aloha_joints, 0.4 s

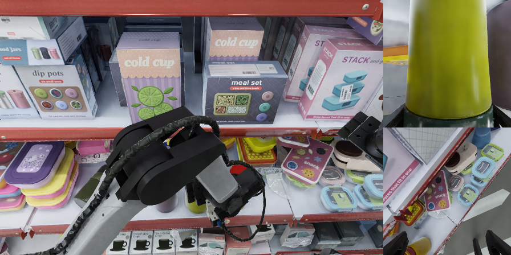R joints -36 66 45 -27 -2 19, 268 -414 360, 57 -37 -74, -73 -64 -25, 93. L joints -58 137 70 -8 -54 110, 334 -47 147, 77 30 -56, -35 94 2, 89. Camera -86 3 757, 73 -3 -68, -3 -100 1
[-1.015, 2.384, 1.228, -0.145, -0.951, 1.925, 0.96, -0.626, 1.150, 0.781, -0.464, -0.032, 0.340, 1.00]

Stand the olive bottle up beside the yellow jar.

[-1.013, 2.384, 1.228, -0.146, -0.956, 1.929, 1.00, -0.626, 1.150, 0.781, -0.464, -0.032, 0.340, 1.00]
